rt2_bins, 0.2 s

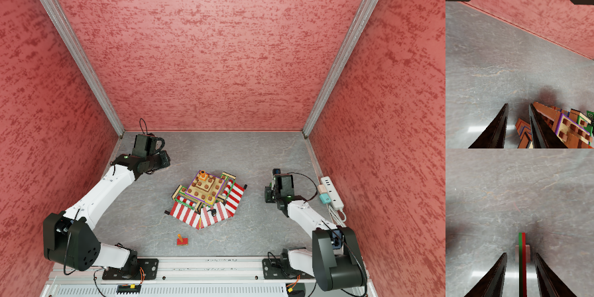R 307 -280 47, 60 3 -80, 2 -100 -2, 43. L 382 203 194, 63 -16 -76, 14 -94 31, 32. Camera -122 -36 893, 63 -1 -77, -1 -100 1

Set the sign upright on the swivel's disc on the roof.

0 131 128 126 128 127 128 138 128 128 128 128 128 128 166
